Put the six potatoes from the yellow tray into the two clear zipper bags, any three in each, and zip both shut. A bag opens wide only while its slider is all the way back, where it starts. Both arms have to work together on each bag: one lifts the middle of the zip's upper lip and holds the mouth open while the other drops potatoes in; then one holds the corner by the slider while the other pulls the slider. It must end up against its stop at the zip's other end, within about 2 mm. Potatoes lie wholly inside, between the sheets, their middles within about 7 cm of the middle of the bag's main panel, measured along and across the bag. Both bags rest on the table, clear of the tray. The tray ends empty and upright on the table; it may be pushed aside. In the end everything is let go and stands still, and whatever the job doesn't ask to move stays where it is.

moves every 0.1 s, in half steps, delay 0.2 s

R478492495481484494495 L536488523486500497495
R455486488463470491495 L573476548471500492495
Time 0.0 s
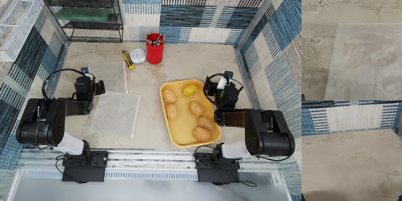C563 R589676374512521597599507487094 L421692375485551585599500517095

R435476484450458486494 L603468571461500490492
R423482481438450483500 L605478569452496491492
R412524468423444481500 L595522548440490493492
R406550455413442479500 L591550536433490494492
R403556442413442479500 L591558531433490494492
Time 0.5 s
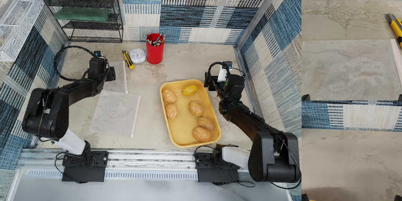C563 R579666376495539592600498506087 L442684393494565576599496512082

R401550440415442480500 L591552531435490495492
R401548435417444481500 L557538508451490497492
R401544431420444480500 L522528483466492499492
R400542428421446481500 L494522463476494501492
R401538427421446481500 L492510477487496501492
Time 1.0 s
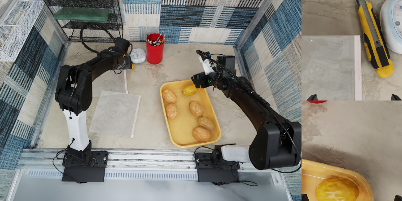C563 R559671371476576560591497541087 L460692402495585553599496515067

R405534426423446481500 L495502491494496500492
R408530425423446481500 L497498497496496498492
R427544426433454483500 L497496501498498499492
R444556427441462486500 L500496504500498500492
R474546433456476491500 L498498504502500501492
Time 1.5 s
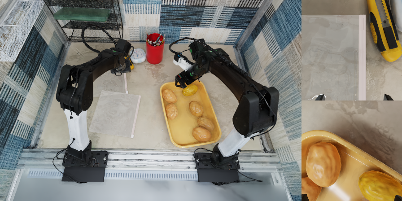C563 R538677366474595516574509567087 L459693398494588548599498517053

R489522452472486495500 L498502504500500500492
R498498469485492500500 L497504501500500500492
R496490479491494501500 L497504501500500500492
R494490482493494501500 L499504502500500500492
R494490482493494501500 L497504501500500500492
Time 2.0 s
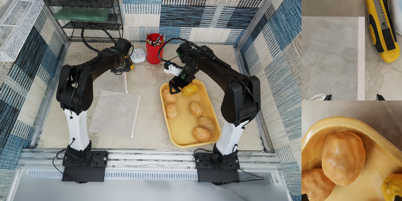C563 R535684360478598500569516571087 L459692399494588548599497517038

R493494484493496501500 L497502501500500500492
R495498487495496502500 L499500502500500500492
R497500492 L499500502500500500492
R499502497 L500500500502500501492
L502500501502500501494
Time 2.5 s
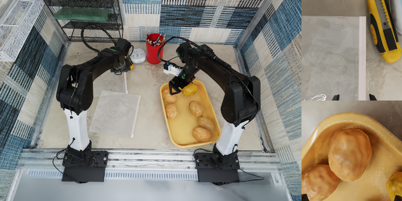C563 R535683358477597496567518572087 L459693399494588548598498517023

hold
hold
hold
hold
hold
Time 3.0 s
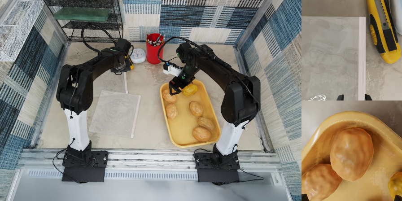C563 R534683357477597496567519572087 L459693399494587548598497517018

hold
hold
hold
hold
hold
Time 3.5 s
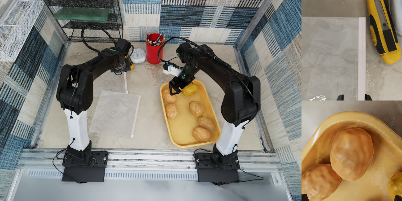C563 R534683357477597496567519572087 L459693399494587548598497517018

hold
L500512496480500496500
L503526493462500493500
L507538488444502490500
L503548473434502488500
L499556456433500490500
L499558445437502491500
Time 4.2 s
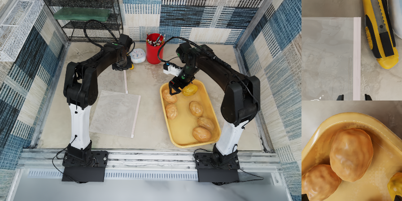C563 R534683358477597496567519572087 L461697403496594534598498517018

L501540446451502493500
L498522452466502493500
L496504464478500495500
L497496477487500495500
L498496484491500496500
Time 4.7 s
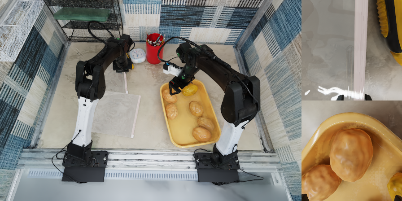C563 R534683358477597496567519572087 L461705398499599511598499518018

L498496488493500495500
L497494492495500496500
L498494495
L501496498
L502496501
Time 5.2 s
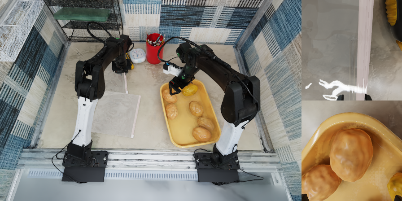C563 R534683358477597496567519572087 L460705396500600508598499518018

L502496501
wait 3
L502508501
L500518500
L501526498
L501530498
L502528501
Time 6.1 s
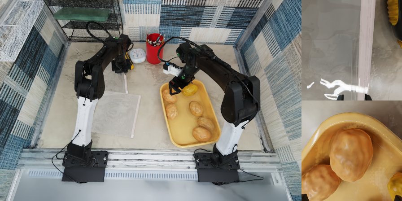C563 R534683358477597496567519572087 L460706396500600507598499518018

L503526503
L503528503
L502530501
L501526503
L502522501
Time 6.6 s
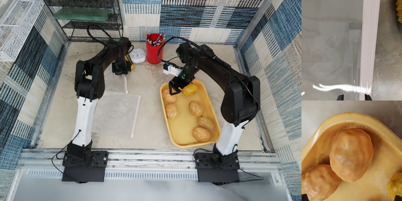C563 R534683358477597496567519572087 L460709396500600508598498518018

L501522498
L501522498
L502522496
L502520496
L500520496
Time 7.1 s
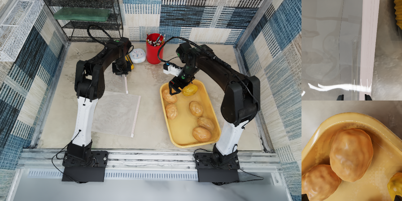C563 R534683358477597496567519572087 L460709396501600509598498518018

L500520496
L500518496
L500518496
L500518494
L500518496
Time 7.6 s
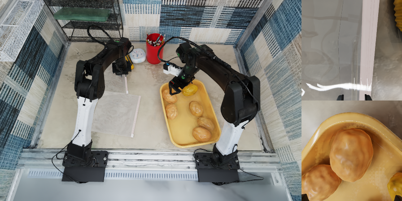C563 R534683358477597496567519572087 L460709396501600509598498518018

L500516496
L500516496
L500516494
L500516496
L500516494
L500516496
L500510496
L500504494
L500496494
L500490494
L500492494
L500492496
L500492496496500500482
L500492496497500501482
L500492496497500501495
L499494497
L499494497
L500494500
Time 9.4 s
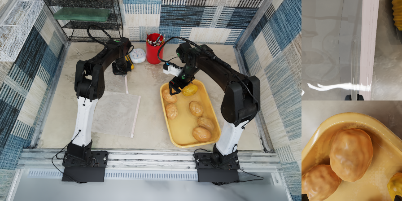C563 R534683358477597496567519572087 L461709396501600508598497518004

L500496500
L502496501
hold
hold
hold
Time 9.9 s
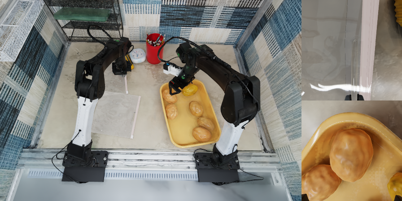C563 R534683358477597496567519572087 L460708396501600507598498518004

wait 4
R493532497499500502495 L499470502
R486564497498500504495 L499440502
R478588495 L499396502502502486497
R466592503 L500370496502506475497
R461576510506498507500 L501352483502512460497
R462560514510498508500 L498332478506516448497
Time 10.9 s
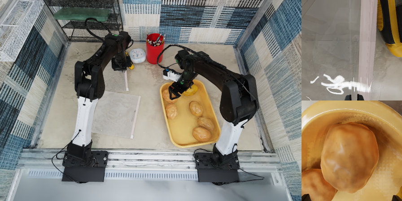C563 R535696354479597492567521571082 L462697399505599511598493517004

R470530516510500508500 L505314472519524439497
R477510514508500508500 L515298469530534432497
R482496512506500507500 L540306441532542429497
R484494507504500506500 L560324419527548429497
R485494505 L580378384506546438497
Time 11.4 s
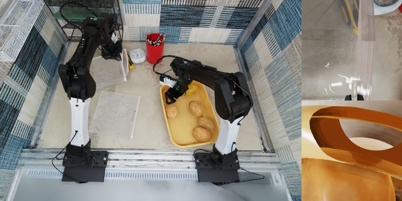C563 R531704356478597494567519572082 L461668397538591517592460504004

R488494504 L594416366494544448497
R488494502 L591456358477536462497
R491496501 L589472364473528471497
R493496501 L583482372480520475497
R497496501 L571490376490514476497
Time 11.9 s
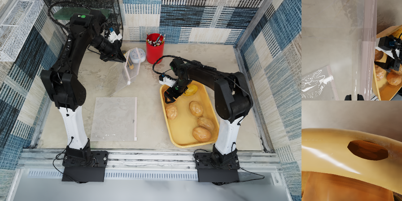C563 R530704356476597495567520572082 L476657375563578500577437490004

R499496502500500500495 L546480420500506478497
R499496502502500501495 L530468469510502480497
R499496502502500501492 L520466504513498484497
R499496502500500500492 L511478505507498488497
R499496502500500500492 L510478498505500489497
